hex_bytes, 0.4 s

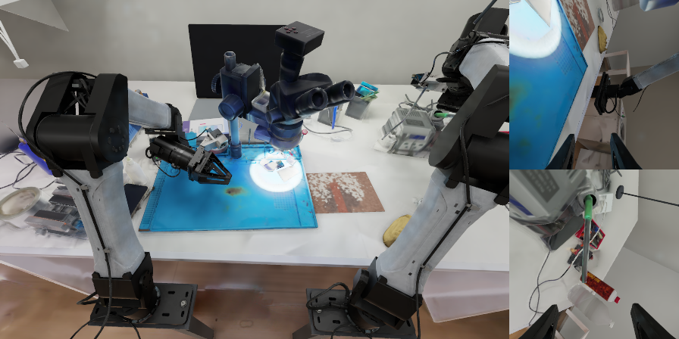R 559 297 509, 74 59 33, 40 -78 49, 69. L -75 428 346, 89 34 -29, 24 -91 -33, 36. Camera 546, 0 75 66, 100 0 0

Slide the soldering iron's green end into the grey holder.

7F38008008038038024158008008008008008009F8
